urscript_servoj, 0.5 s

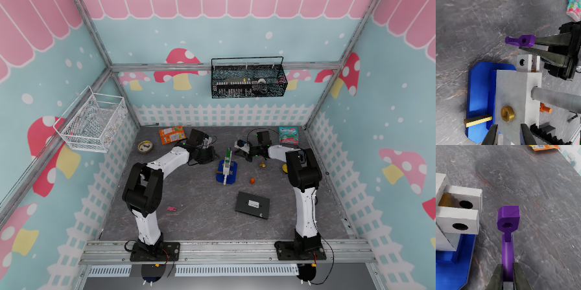R joints 12 130 85 -5 -50 -55, 485 -67 46, 24 83 -50, 97 -16 20, 11. L joints -23 107 78 -25 29 -33, 400 47 117, 28 -65 -71, -10 -75 65, 21. Camera -125 46 876, 63 -1 -78, -1 -100 0
servoj([0.2172, 2.2628, 1.4913, -0.0901, -0.8644, -0.9610]) # right
rq_move(225) # right
servoj([-0.4048, 1.8605, 1.3542, -0.4324, 0.5059, -0.5816]) # left
rq_move(197) # left

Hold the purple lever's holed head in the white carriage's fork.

servoj([0.2219, 2.2295, 1.4596, -0.0745, -0.8575, -0.9610]) # right
rq_move(255) # right
rq_move(199) # left
